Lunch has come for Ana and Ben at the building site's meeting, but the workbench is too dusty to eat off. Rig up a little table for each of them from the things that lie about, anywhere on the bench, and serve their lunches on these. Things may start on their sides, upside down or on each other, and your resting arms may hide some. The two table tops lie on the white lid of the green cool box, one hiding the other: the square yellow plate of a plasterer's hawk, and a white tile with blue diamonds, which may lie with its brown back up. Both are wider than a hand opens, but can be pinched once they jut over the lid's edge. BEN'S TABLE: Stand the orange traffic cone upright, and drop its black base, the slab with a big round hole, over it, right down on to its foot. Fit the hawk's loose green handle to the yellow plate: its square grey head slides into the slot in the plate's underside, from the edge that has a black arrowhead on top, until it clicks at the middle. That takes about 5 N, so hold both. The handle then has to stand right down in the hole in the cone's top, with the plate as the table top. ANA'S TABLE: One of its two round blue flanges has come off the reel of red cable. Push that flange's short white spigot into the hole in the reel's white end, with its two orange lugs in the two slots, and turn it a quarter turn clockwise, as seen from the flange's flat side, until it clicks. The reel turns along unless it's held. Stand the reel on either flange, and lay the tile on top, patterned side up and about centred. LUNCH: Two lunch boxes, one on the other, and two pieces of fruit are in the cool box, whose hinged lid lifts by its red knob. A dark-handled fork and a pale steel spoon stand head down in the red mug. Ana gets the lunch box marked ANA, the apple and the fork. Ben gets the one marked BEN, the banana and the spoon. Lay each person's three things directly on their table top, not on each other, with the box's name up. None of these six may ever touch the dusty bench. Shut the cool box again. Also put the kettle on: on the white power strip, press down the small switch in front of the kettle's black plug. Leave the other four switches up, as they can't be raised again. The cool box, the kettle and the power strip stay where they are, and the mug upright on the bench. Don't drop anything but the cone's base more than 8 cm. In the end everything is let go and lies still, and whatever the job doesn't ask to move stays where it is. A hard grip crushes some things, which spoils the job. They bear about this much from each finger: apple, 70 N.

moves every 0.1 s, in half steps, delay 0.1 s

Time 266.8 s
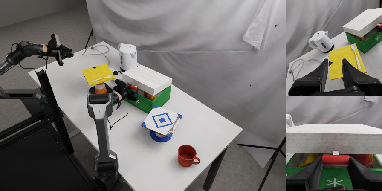C542 R486712509561520576578501437044 L400671526575544549535537414026

R552362558527500479490
R552388562523500481490
R554402564521500483490
R558412570521500483490
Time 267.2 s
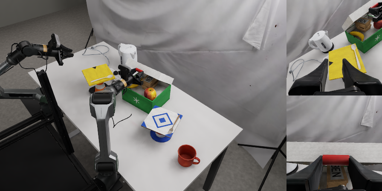C542 R495691520563501578578501437044 L400671526575544549535537414026

R562420574521500483490
R558436572518500485490
R554448568516500486490
R546460557514500488490
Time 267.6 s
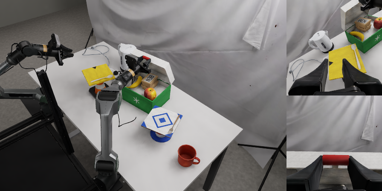C542 R506681532562487577578501437044 L400671526575544549535537414026

R542468553512500488490
R539474549512500490490
R533478543510500490490
R527482535508500492490
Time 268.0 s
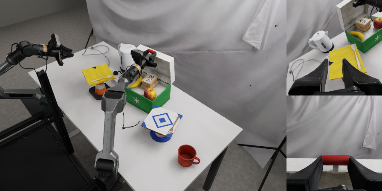C542 R513677541561479576578501437044 L400671526575544549535537414026

R515488520506500494490
R512490516504498496490
R512490516504498496490
R512490516
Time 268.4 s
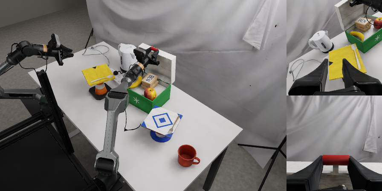C542 R516676545561475575578501437044 L400671526575544549535537414026

R512490516504500496490
R510490514
R510490514504498496490
R508490512
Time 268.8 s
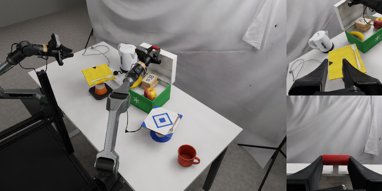C542 R518676548560473575578501437044 L400671526575544549535537414026

R506490510
R502490506
R500490502
R498490502
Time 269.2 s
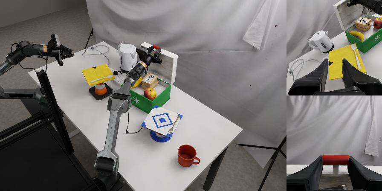C542 R519676549560471574578501437044 L400671526575544549535537414026

R498492502
R498490502
R498492500
R498492500
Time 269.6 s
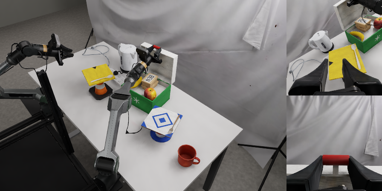C542 R519676549560471575578501437044 L400671526575544549535537414026

R498492500
R498494500
R498494500
R498492498
R498494498
R500494498
R498496500
R498496500
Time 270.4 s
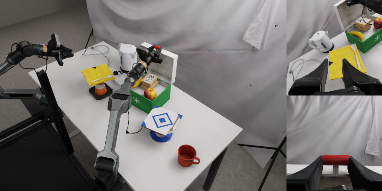C542 R519676549560472575578500438044 L400671526575544549535537414026

R498496500
R498496500
R498496500
R498496500
R498496500
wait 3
R500494498
R500492496502502498490
R500492496502502498516
R500492498502502498516
R502494496502502500512
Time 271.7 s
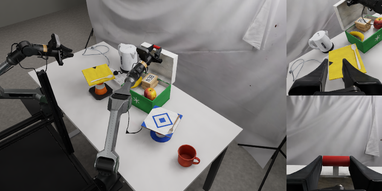C542 R519673549559470575579500438058 L400671526575544549535537414026

R504508498
R504518500
R504520502
R506518502
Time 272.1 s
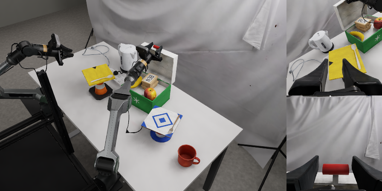C542 R519672549559469575578501438059 L400671526575544549535537414026

R489528482
R469536461
R463530457494490502527
R461506461492480500527
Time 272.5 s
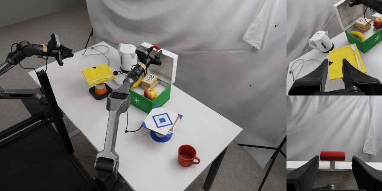C542 R516679544561474575578499437072 L400671526575544549535537414026

R477492475484470502515
R492494486476468505500
R502514488466468509500
R502532486460472513500
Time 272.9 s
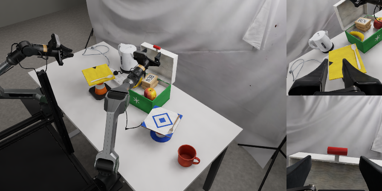C542 R513678540548484587587495451086 L400671526575544549535537414026

R499550482456476515500
R497558478453480517500
R497566470451486517500
R499570466451492517500
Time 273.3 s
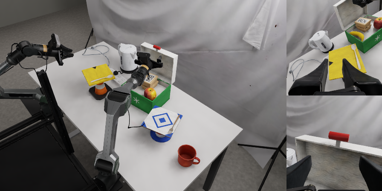C542 R512687537537510592593491464086 L400671526575544549535537414026

R499574460451498517500
R499576456451500519500
R500578450451506519500
R500576446451510517500
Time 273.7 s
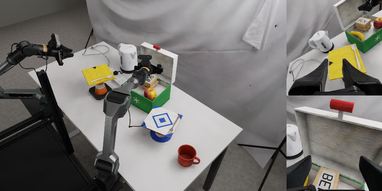C542 R511698530533538587594491468086 L400671526575544549535537414026

R500574442452516515500
R498572442452516513500
R490568442452520513500
R484562445454522513500
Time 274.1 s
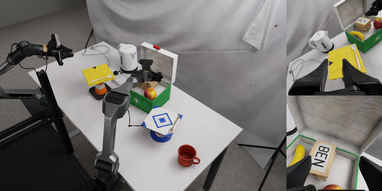C542 R511711520536563569592488463086 L400671526575544549535537414026

R480550449456526509500
R477542455462526505500
R483534467472520503500
R485530472476518501500
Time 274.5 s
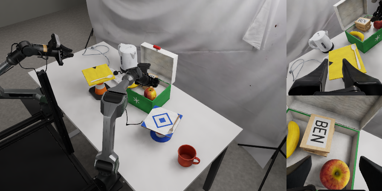C542 R507718512540577549588482456086 L400671526575544549535537414026

R487524476478518499500
R489520476480520499500
R489516480482518497500
R492512484488512498500
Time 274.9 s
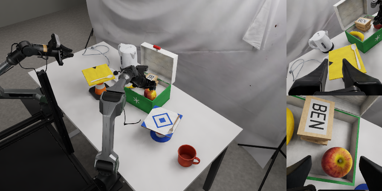C542 R504721508544582537584477451086 L400671526575544549535537414026

R496508486490512498500
R496506486490512498500
R496506484488514496500
R494506484488514496500
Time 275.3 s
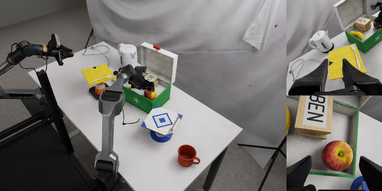C542 R503722506546583530582473449086 L400671526575544549535537414026

R496504486490512496500
R500504490494510496500
R502502494496506498500
R504500498
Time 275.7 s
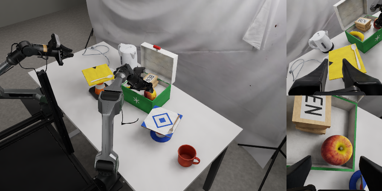C542 R502723504549584525579470447086 L400671526575544549535537414026

R504500498
hold
hold
hold
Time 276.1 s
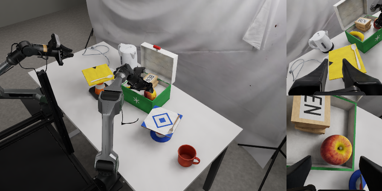C542 R502723504549584524579469447086 L400671526575544549535537414026

hold
hold
hold
hold
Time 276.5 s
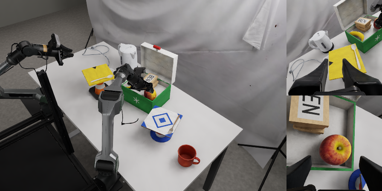C542 R502723504549584524578469446086 L400671526575544549535537414026

hold
R512520508
R524538515
R533552521
R539554521
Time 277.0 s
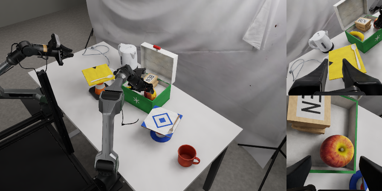C542 R504728505549584523578468447086 L400671526575544549535537414026

R532534515
R520514511
R510500506
R506496504
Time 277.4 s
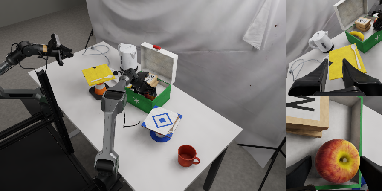C542 R507732507549584522578468446086 L400671526575544549535537414026

R506498504
R506498504
R504498502504500500473
R504498502502500500473
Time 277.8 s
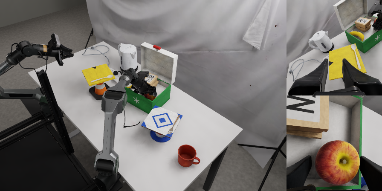C542 R508732507549584524578469446075 L400671526575544549535537414026

R502500500500500500485
R498500500500500500488
R498500500500498500488
R498500500500500500488
R498476500
R498452498
R498430498
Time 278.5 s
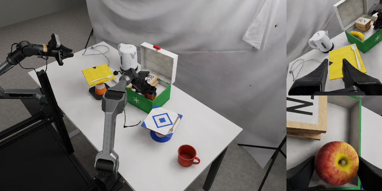C542 R508731507549584523578469446072 L400671526575544549535537414026

R498412496
R498428496
R498450496
R498470498
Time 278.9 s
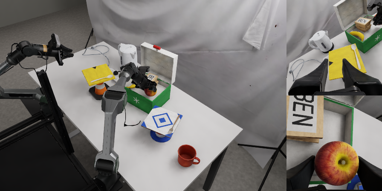C542 R508723507549584523578469446072 L400671526575544549535537414026

R498478498
R498478498
R498478500
R500480500
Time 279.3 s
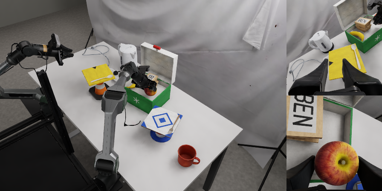C542 R508722507549584522578469446072 L400671526575544549535537414026

R500484500
R500490500
hold
hold
